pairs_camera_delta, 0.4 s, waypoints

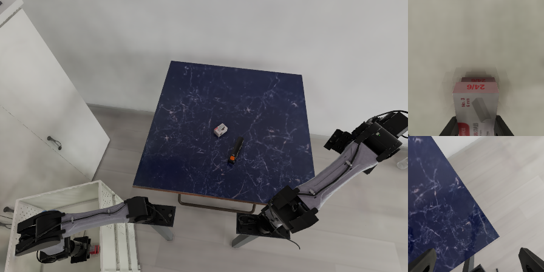R 461 54 722, 30 16 94, 74 58 -33, 92. L -558 551 1071, -2 51 86, -17 -85 50, 38. Camera 947, 2 -51 -86

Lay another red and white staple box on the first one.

R: position x=-1 y=-1 z=+0 rotation rx=+0.1 ry=+0.1 rz=+0.1 | L: position x=+3 y=+0 z=+1 rotation rx=-0.1 ry=+0.8 rz=+0.2 grip=-11
